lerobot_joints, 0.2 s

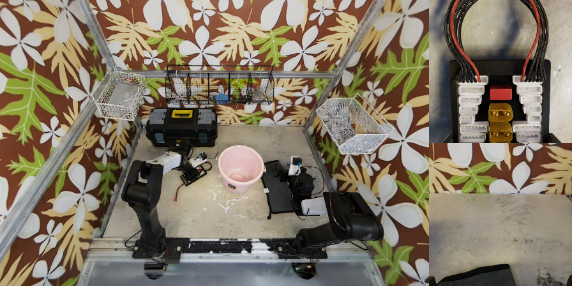R joints -1 86 11 64 1 -1, 360 -302 118, 98 -1 -21, -1 -100 1, 93. L joints -15 106 65 -34 14 37, 356 176 30, 17 -29 -94, -81 -58 3, 66. Camera -116 65 882, 63 0 -78, 0 -100 0
{"right_j1.pos": -0.7, "right_j2.pos": 85.6, "right_j3.pos": 10.9, "right_j4.pos": 63.7, "right_j5.pos": 0.6, "right_j6.pos": -1.2, "right_grip.pos": 100, "left_j1.pos": -14.6, "left_j2.pos": 106.4, "left_j3.pos": 65.1, "left_j4.pos": -34.0, "left_j5.pos": 13.7, "left_j6.pos": 37.1, "left_grip.pos": 72}

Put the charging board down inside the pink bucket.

{"right_j1.pos": -0.7, "right_j2.pos": 85.6, "right_j3.pos": 10.9, "right_j4.pos": 63.7, "right_j5.pos": 0.6, "right_j6.pos": -1.2, "right_grip.pos": 100, "left_j1.pos": -15.7, "left_j2.pos": 101.8, "left_j3.pos": 73.2, "left_j4.pos": -44.4, "left_j5.pos": 14.0, "left_j6.pos": 36.4, "left_grip.pos": 27}
